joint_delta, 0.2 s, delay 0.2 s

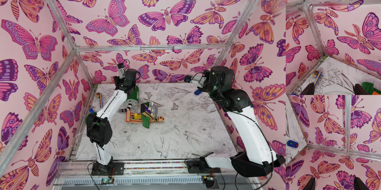R joints 22 77 105 -51 31 -76, 361 -259 454, 92 -18 -34, 33 -10 94, 51. L joints -22 108 101 -20 -56 -13, 516 243 322, 78 58 -25, 56 -82 -16, 55. Camera -105 73 888, 62 0 -78, -2 -100 -1

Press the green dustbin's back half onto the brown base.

R500492495500506493501 L586520505583582658499
